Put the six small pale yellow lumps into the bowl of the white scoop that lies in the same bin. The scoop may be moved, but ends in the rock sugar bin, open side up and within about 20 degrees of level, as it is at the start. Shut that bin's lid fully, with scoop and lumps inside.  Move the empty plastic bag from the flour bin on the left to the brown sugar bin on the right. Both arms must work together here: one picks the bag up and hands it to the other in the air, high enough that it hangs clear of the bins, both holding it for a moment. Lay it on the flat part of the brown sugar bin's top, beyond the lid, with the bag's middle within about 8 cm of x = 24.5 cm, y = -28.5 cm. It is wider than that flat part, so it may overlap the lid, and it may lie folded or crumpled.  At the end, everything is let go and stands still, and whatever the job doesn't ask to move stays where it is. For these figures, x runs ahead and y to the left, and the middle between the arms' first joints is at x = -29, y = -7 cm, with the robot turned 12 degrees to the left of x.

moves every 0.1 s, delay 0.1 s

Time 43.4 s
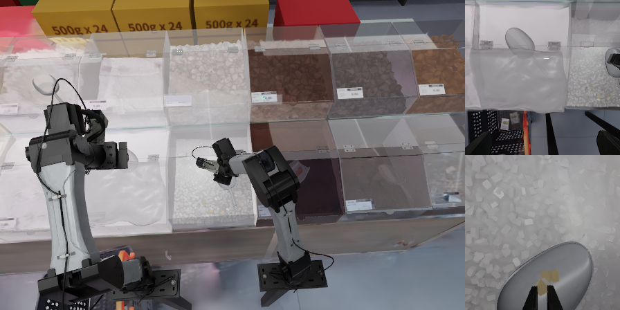C557 R483742383473590535526472592010 L415655347493587549600504507092

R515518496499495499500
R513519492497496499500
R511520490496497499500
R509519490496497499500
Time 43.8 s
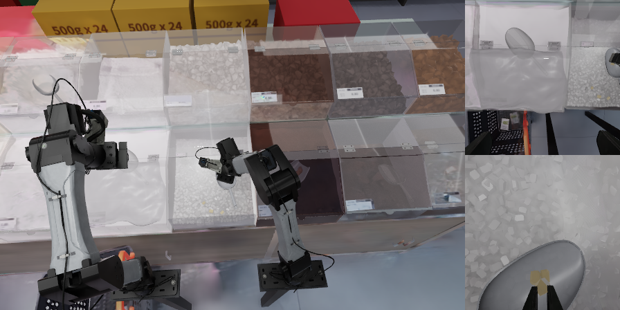C557 R485744385473589536523469592010 L415655347493587549600504507092

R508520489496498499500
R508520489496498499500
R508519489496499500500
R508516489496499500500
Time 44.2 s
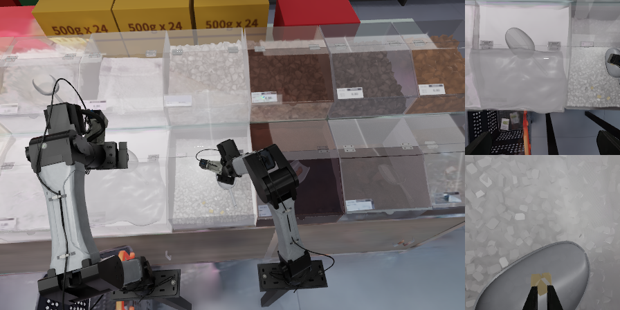C557 R484747385473589536522469592010 L415655347493587549600504507092

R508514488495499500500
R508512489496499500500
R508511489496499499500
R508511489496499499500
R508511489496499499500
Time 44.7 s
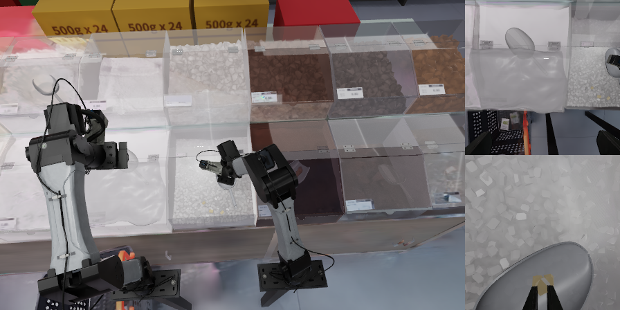C557 R485748385473589536522470593010 L415655347493587549600504507092

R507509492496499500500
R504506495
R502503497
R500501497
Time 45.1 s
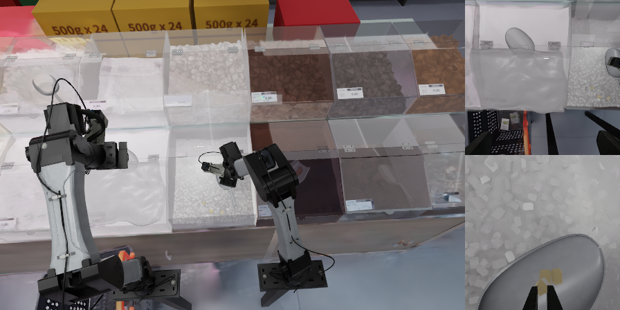C557 R487750383472590533521472594010 L415655347493587549600504507092

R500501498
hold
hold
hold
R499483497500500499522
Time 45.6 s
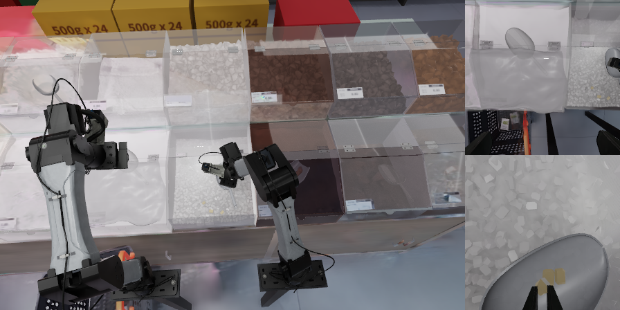C557 R487750383472590532521473594010 L415655347493587549600504507092

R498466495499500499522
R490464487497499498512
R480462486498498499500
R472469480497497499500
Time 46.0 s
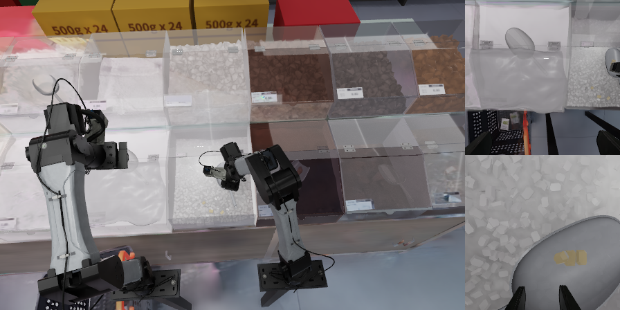C557 R489748373478596519518484597031 L415655347493587549600504507092

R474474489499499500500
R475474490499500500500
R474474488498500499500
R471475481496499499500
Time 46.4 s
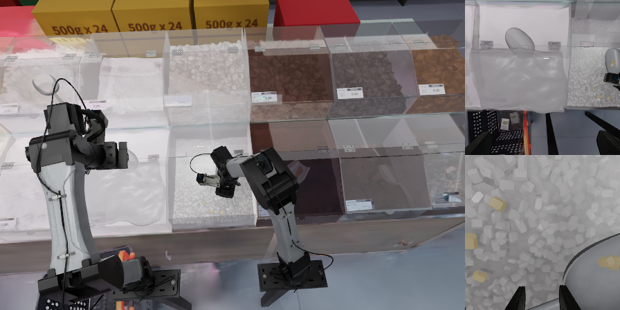C557 R485748361484599506514497599031 L415655347493587549600504507092

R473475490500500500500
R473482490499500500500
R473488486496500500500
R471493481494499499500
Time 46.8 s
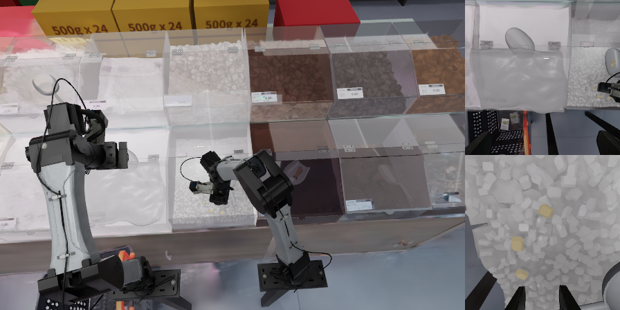C557 R481746353489599497511504599031 L415655347493587549600504507092

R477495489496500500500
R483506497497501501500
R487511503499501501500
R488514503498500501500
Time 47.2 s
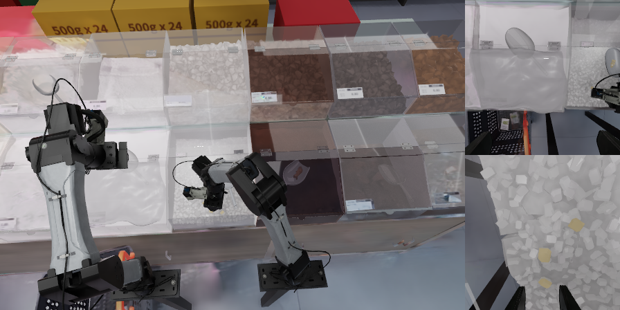C557 R477749347492599489510512599031 L415655347493587549600504507092

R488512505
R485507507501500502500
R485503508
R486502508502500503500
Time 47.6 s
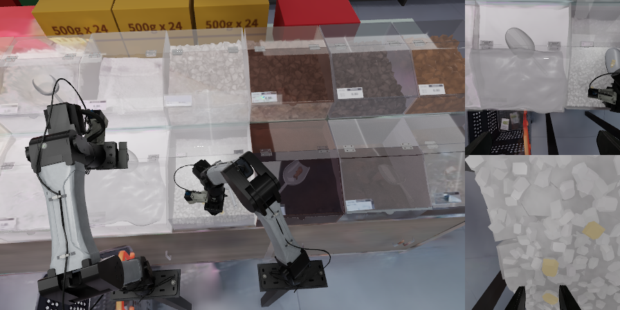C557 R477754346494599485510515598031 L415655347493587549600504507092

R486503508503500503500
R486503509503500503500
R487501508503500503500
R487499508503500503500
